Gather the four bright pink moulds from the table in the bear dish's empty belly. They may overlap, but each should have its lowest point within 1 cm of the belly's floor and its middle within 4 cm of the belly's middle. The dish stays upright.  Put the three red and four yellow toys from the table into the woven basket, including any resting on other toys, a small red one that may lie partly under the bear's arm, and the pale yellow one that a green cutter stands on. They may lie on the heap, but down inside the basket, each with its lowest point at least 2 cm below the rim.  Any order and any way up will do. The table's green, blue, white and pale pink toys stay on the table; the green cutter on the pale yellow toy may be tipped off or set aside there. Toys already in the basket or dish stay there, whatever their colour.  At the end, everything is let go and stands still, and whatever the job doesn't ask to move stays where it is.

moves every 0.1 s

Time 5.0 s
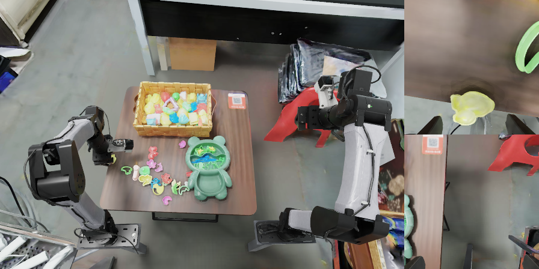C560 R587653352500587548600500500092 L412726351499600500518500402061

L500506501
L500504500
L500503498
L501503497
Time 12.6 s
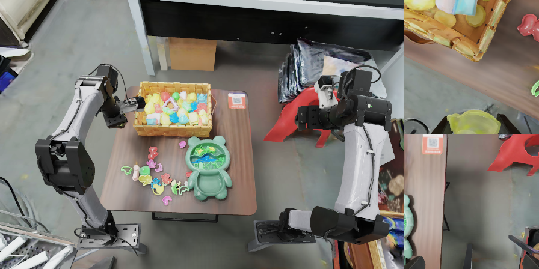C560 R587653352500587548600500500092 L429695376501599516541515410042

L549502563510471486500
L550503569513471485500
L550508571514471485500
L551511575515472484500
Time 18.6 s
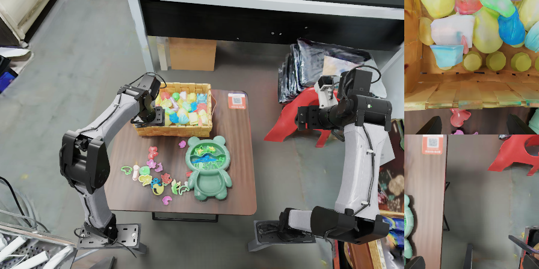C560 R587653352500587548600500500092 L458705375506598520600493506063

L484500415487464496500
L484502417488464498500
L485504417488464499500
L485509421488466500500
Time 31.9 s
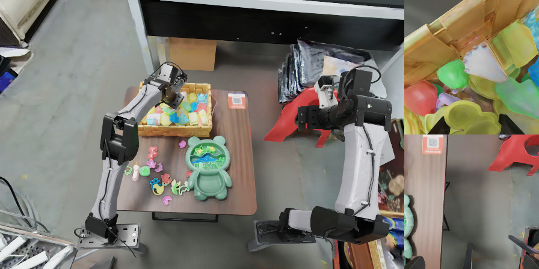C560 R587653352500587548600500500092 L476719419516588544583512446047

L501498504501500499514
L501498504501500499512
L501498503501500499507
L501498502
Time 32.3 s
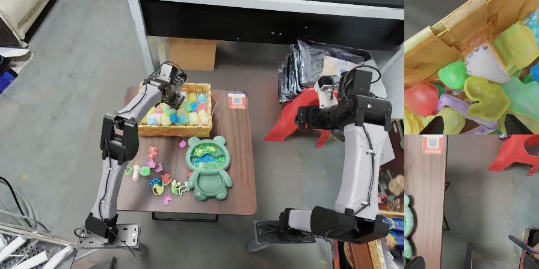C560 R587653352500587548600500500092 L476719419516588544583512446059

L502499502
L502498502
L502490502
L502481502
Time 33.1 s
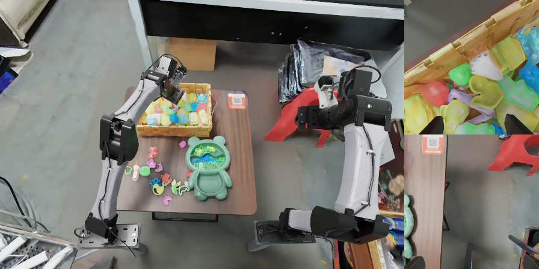C560 R587653352500587548600500500092 L476709419516588545584512447059

L486464407484486499500
L490465402486484498500
L492475402487483497500
L491487403486482498500
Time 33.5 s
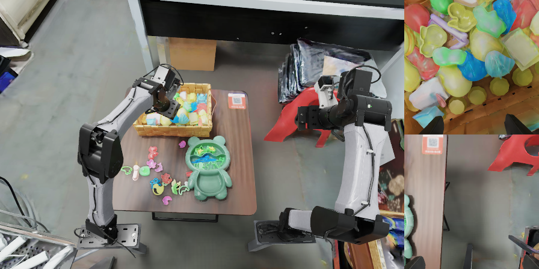C560 R587653352500587548600500500092 L471702388511594531591503458059

L487496404485481499500
L486499404485480500500
L485501404485480501500
L485502403485479501500
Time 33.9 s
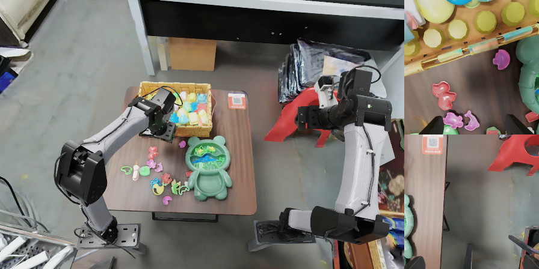C560 R587653352500587548600500500092 L469704361507598519596498472059

L483507404485479502500
L482511403485479503500
L482517408485480504500
L482520413486480504500
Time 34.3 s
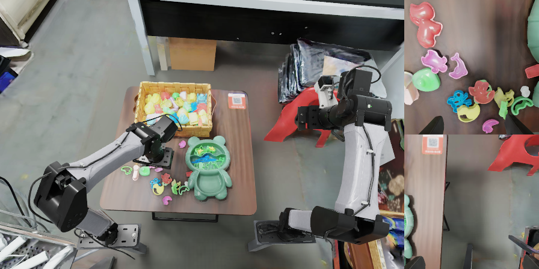C560 R587653352500587548600500500092 L466709335503600508599498487059

L484524432488483504500
L487527448490485503500
L491520468494489501500
L495514481497492499500
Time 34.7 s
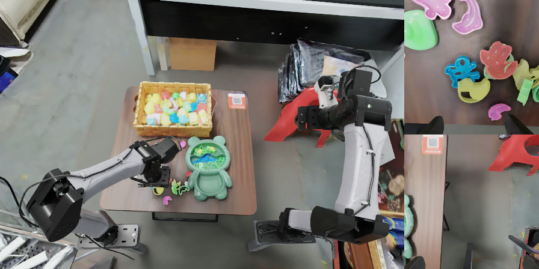C560 R587653352500587548600500500092 L463718321497600500600503497059

L499504489499495497500
L499500490498497498500
L498498488498498498500
L497498487497498499500
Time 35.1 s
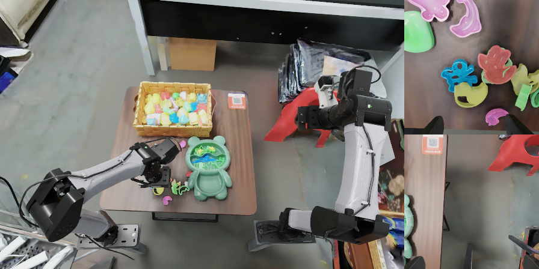C560 R587653352500587548600500500092 L463719322499600501600501499059

L496498487497498499500
L496498486497498499500
L495498486497498500500
L495498486497498500500
L495498486497498500500
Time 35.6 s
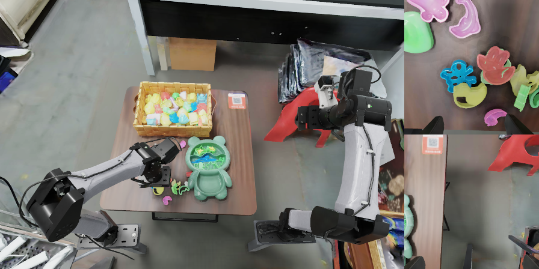C560 R587653352500587548600500500092 L464719322499600501600501500059

L495498486497498500500
L495498486497499500500
L495498486497499500500
L495498486497499500500
L495498486497499500500
L495498486497499500500
L495498486497499500500
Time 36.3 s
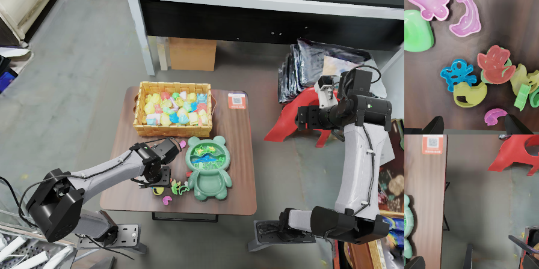C560 R587653352500587548600500500092 L464719321500600501600500500059

L495498487497499500500
L495499490497499500500
L495500492497499501500
L495500493497499502500
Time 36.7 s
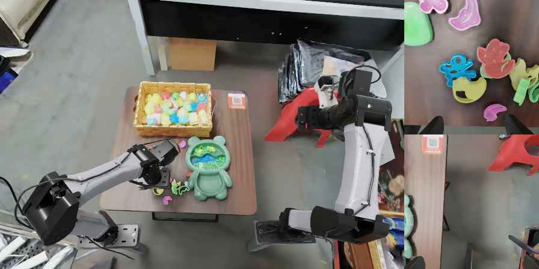C560 R587653352500587548600500500092 L464718320501600501600499501059

L495500494497499502500
L495500494497500502500
L495500494497500502500
L495500494497500502500
L495500494497500502500
L495504495498497502495
L495508496498495502495
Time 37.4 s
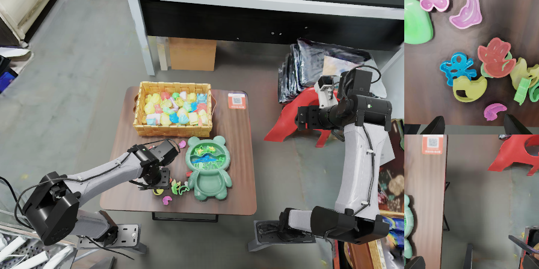C560 R587653352500587548600500500092 L463719320501600501600499502056

L495514497498492502500
L498518499498489501500
L500520502499490500500
L502520504500492500500
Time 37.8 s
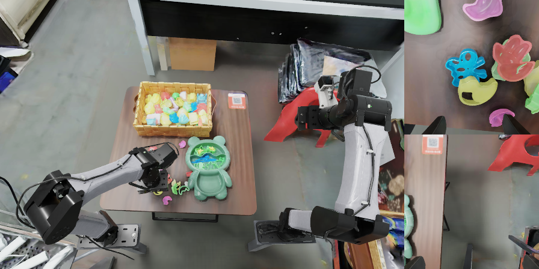C560 R587653352500587548600500500092 L462723318499600498600501510054

L503517504500495500500
L503513504
L503510504
L501508503
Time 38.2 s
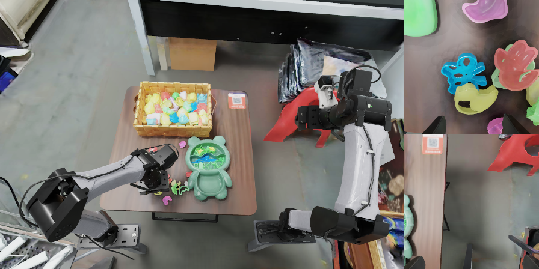C560 R587653352500587548600500500092 L462725318500600499599500512054

L501507503
L500506502
L500506501
L500506501
L500506501
L499506502
L499506502
L500506501
L500506501
L500506501
L499506501
L499506501
L499506501
L500506501
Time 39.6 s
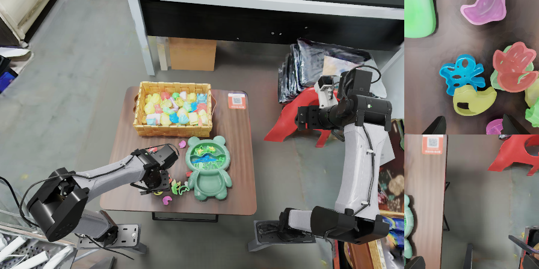C560 R587653352500587548600500500092 L463725319500600499599500513054

L500506501
L500505501
L500504501
L499504501
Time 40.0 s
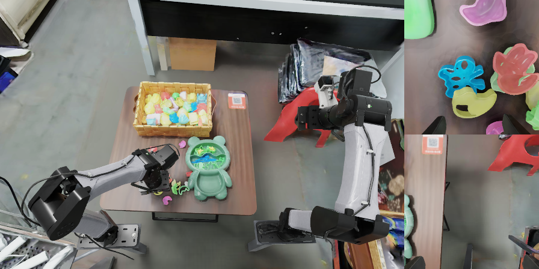C560 R587653352500587548600500500092 L463726319500600499599500513054

L500503501
hold
hold
L500506500
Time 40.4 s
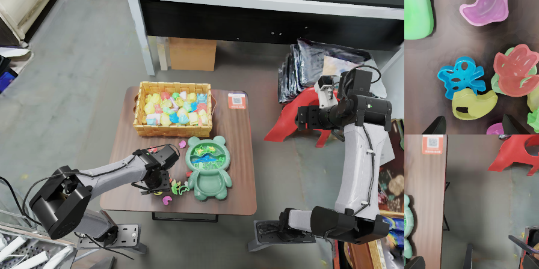C560 R587653352500587548600500500092 L463727319500600498599501513054

L500512500
L500513500
L501511501
L502505503
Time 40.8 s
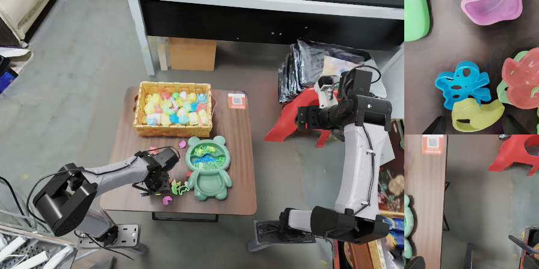C560 R587653352500587548600500500092 L462730318499600498599501513054

L502503502
L501501501
hold
L500501500500500500495
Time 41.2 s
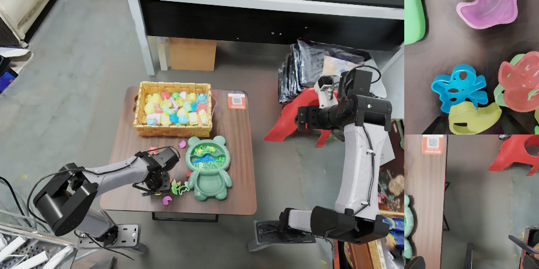C560 R587653352500587548600500500092 L463731319500600498599501513053

L500501500500500500495
L500501500500500500494
L499501500500500500494
L499501500500500500494
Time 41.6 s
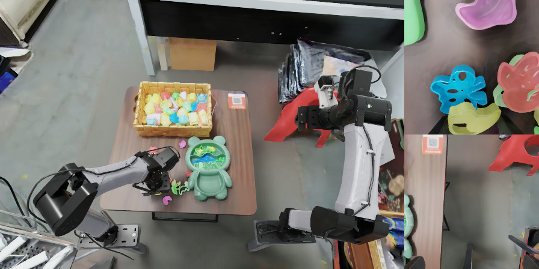C560 R587653352500587548600500500092 L463731319500600499599500513045

L499501499500500500494
L500500500500500500494
L500500500500500500494
L500500500500500500495
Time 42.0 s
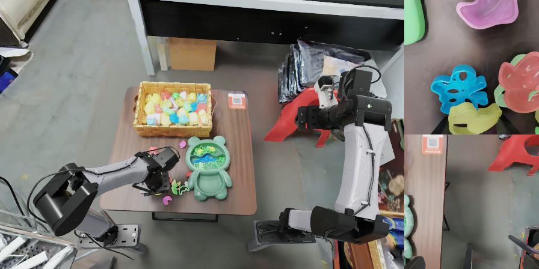C560 R587653352500587548600500500092 L463731319500600499599500513042

L500500500500500500495
L500500500500500500507
hold
hold
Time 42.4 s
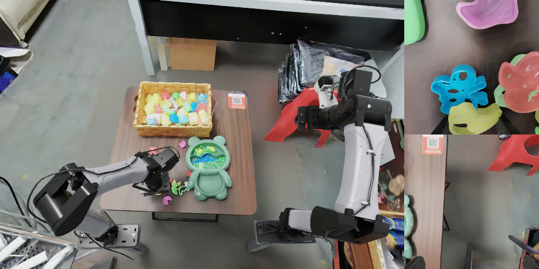C560 R587653352500587548600500500092 L463731319500600499599500513042

hold
L500492500
L500484500
L500465504500501500500
L500445508501502499500
L500436529505508498500
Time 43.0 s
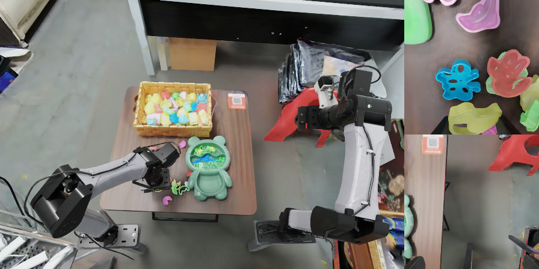C560 R587653352500587548600500500092 L464723322501600500599499513042

L495438544506514499500
L490450556506520502500
L488461562507525504500
L489470565507528506500
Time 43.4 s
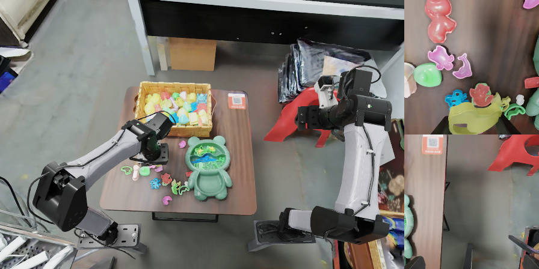C560 R587653352500587548600500500092 L464707342506599508600494501042

L489473568509530506500
L491474572510531506500
L491475574512531506500
L492478575512530507500
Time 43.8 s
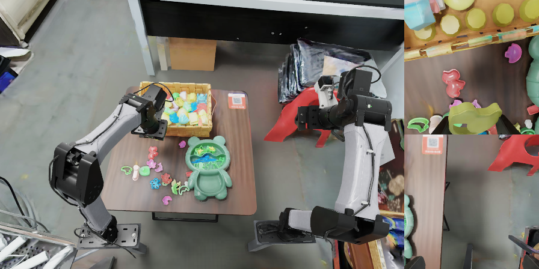C560 R587653352500587548600500500092 L463701366507598517597497477042

L492481576512530507500
L493486577512530508500
L493491578513529508500
L493502575513528509500
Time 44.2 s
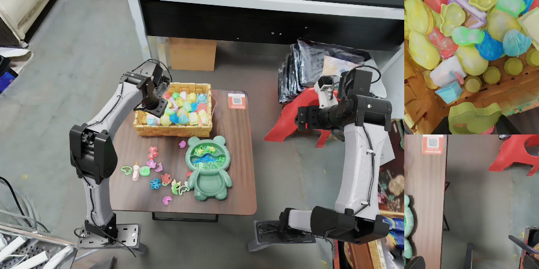C560 R587653352500587548600500500092 L461698392509596528589505455042

L494512573512528509500
L496529559510523508500
L497540548510519506500
L499541529508513504500
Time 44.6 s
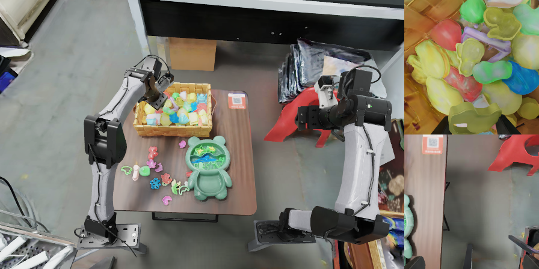C560 R587653352500587548600500500092 L459709407508595531578513439042

L500537522508509502500
L501525518507506501500
L501515518507504500500
L501506517507503500500
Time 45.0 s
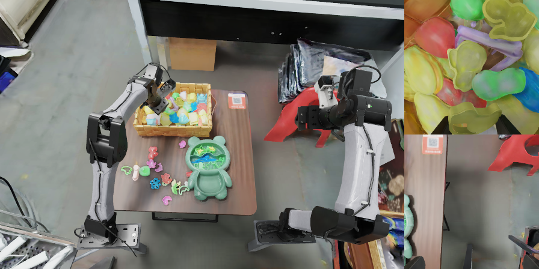C560 R587653352500587548600500500092 L459718409508594532575515436042

L500502513506503500500
L499502511504503501500
L499501509504502501500
L499500509504502501500
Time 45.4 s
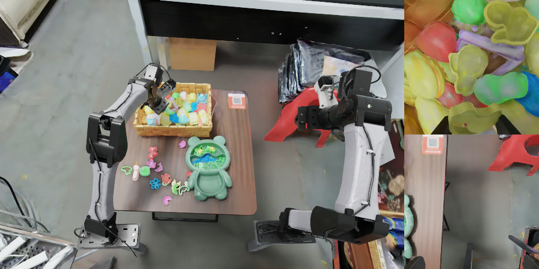C560 R587653352500587548600500500092 L460718410509594534575516436042

L499500509503502501500
L498500508503502501500
L498500508503502501500
L498500508503502501500
L498500508503502501500
L498500508503502501500
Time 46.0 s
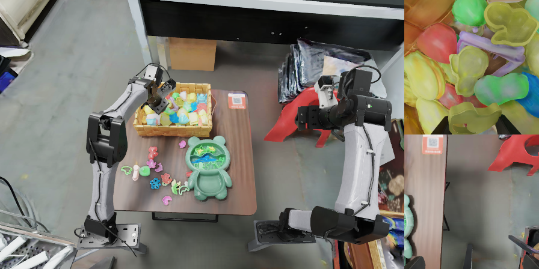C560 R587653352500587548600500500092 L460718410509593534574517435042

L498500508503501501500
L499501506
L500500505
L500500503
